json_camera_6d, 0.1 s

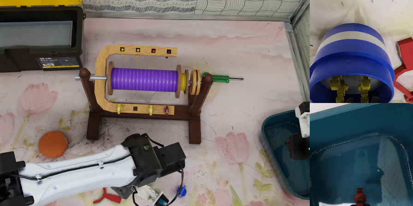R 392 114 836, -6 3 100, 100 -1 6, 5. L -81 186 765, -26 26 93, -62 69 -37, 15. Camera 843, 4 -43 -90
{"right": {"position": [0.392, 0.114, 0.836], "rotation": [-0.013, -0.999, 0.030, 0.998, -0.012, 0.063], "gripper": 0.005}, "left": {"position": [-0.081, 0.186, 0.765], "rotation": [0.737, 0.676, 0.016, -0.623, 0.688, -0.372], "gripper": 0.015}}

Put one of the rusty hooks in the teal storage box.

{"right": {"position": [0.392, 0.114, 0.836], "rotation": [-0.014, -1.000, 0.028, 0.998, -0.012, 0.063], "gripper": 0.000}, "left": {"position": [-0.083, 0.189, 0.770], "rotation": [0.737, 0.676, 0.016, -0.623, 0.688, -0.372], "gripper": 0.014}}
